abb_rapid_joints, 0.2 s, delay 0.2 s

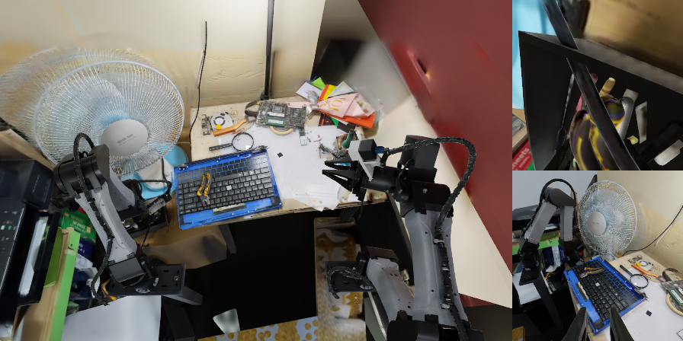R joints -10 48 48 -45 -76 -44, 194 -178 293, 34 93 -17, 94 -34 -1, 22. L joints 19 132 30 30 -6 75, 257 418 -168, 25 20 -95, -77 -55 -32, 44. Camera -122 -22 888, 47 1 -88, -1 -100 -2
T_ROB_R: MoveAbsJ [-9.9,47.6,48.1,-45.4,-75.7,-43.9], vmax, fine, tool0;
T_ROB_R: g_MoveTo 21.7;
T_ROB_L: MoveAbsJ [19.0,131.6,29.9,29.8,-6.3,74.7], vmax, fine, tool0;
T_ROB_L: g_MoveTo 43.6;

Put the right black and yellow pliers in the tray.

T_ROB_R: g_MoveTo 22.3;
T_ROB_L: MoveAbsJ [19.0,122.4,29.0,23.5,-6.3,74.7], vmax, fine, tool0;
T_ROB_L: g_MoveTo 42.7;
